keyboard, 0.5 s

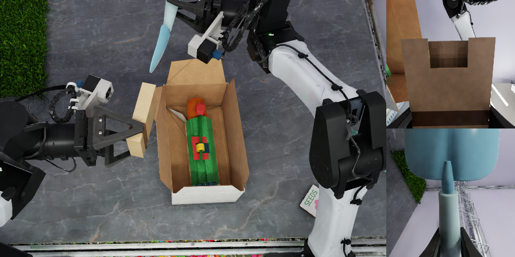R -5 587 481, -99 2 13, -2 -100 5, 26. L -62 586 209, 100 0 7, 0 -100 2, 80. Camera 850, 5 93 36, 100 -5 0

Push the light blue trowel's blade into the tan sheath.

R> d2 f1 w1 x26 L> x41
